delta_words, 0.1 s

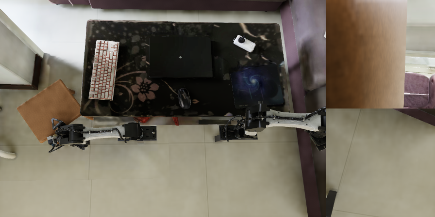R 723 1033 108, 39 91 -13, 32 -27 -91, 93. L -587 1467 228, -72 23 66, -13 -97 20, 94. Camera 1299, 4 98 22, 100 -4 0

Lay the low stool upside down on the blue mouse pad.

R right 0 tipaway 0 open 1 L right 1 down 10 away 1 ccw 1 tipright 3
